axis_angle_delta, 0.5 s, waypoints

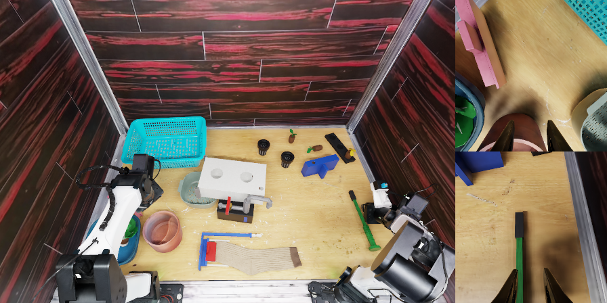R 276 -467 55, 67 -3 -74, -3 -100 1, 26. L 281 338 130, 33 21 -92, 70 -71 9, 35. Camera -117 52 882, 63 0 -78, -1 -100 -1

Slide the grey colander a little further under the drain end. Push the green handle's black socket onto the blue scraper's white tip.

right position: 0.0 0.6 -0.7; rotation: 0.50 -0.32 0.81 1.7; gripper: 2.5
left position: 2.5 -9.1 -2.8; rotation: -0.79 0.36 -0.50 28.3; gripper: 3.6
